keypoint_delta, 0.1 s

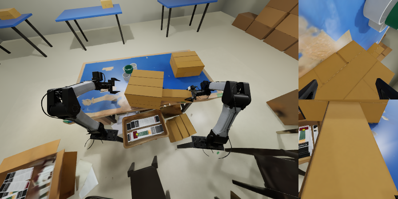R 323 677 457, -87 47 12, 12 -2 99, 89. L -305 593 520, 61 63 48, 9 -66 74, 94. Camera 717, -3 85 52, 100 3 0

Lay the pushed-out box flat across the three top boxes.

R519482468501492542493496462 L500500500500497503500503497
